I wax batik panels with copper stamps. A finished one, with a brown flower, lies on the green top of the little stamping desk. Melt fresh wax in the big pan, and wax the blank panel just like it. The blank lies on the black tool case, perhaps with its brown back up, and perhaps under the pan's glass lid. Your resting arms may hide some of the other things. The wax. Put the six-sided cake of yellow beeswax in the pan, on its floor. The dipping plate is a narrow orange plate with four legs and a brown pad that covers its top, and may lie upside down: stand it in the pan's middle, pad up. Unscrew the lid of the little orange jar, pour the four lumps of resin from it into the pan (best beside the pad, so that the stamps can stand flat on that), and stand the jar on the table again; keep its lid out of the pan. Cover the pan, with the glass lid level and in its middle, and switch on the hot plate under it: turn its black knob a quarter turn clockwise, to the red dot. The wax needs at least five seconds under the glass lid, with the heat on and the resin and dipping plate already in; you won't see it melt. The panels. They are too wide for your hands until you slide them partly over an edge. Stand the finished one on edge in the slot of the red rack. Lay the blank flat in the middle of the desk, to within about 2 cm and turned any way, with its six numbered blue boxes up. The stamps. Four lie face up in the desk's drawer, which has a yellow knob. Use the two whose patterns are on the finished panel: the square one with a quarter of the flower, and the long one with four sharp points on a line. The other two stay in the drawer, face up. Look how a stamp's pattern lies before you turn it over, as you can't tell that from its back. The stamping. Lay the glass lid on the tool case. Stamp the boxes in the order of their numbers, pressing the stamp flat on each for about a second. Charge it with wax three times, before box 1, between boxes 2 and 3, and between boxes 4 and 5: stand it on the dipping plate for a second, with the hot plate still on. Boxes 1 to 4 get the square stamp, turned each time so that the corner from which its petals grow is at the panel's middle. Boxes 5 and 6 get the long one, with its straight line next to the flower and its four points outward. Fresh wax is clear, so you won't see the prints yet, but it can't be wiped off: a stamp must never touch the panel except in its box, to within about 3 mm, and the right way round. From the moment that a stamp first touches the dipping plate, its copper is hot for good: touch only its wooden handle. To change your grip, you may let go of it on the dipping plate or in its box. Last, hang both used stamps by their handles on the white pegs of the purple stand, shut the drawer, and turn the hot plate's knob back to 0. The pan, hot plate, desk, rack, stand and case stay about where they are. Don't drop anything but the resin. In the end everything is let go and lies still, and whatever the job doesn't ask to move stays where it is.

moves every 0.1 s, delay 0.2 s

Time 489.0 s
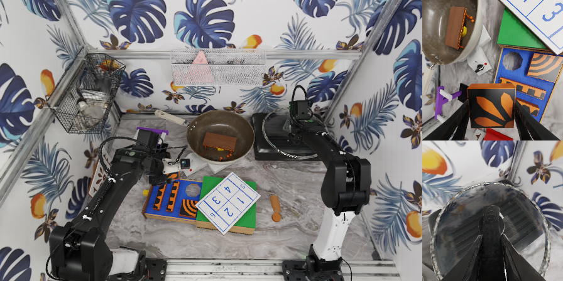C551 R597682415537566565586501449032 L463681358533587537510536407064

R499513501
R500512502
R501511503498500500490
R501509503
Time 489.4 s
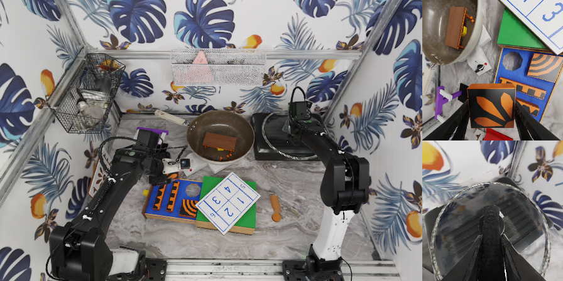C551 R597685415537567564586500449032 L463681358533587537510536407064

R499507503
R499504503
R499501503
R499501503
